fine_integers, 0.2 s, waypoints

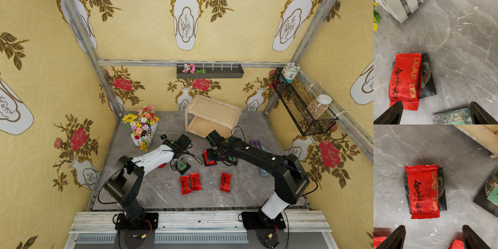R 300 -97 90, 30 4 -95, 6 -100 -3, 66. L 325 166 84, 48 27 -84, 52 -86 2, 81. Camera -116 71 883, 64 -1 -77, -1 -100 0
30008,-9720,8983,-30682,-875,-4804,6623,32507,16646,8391,-27804,-7856,-8403,8090

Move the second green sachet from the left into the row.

23386,-15425,9556,-31238,2106,-5148,7336,29198,11610,7066,-28067,-10218,-4521,9058
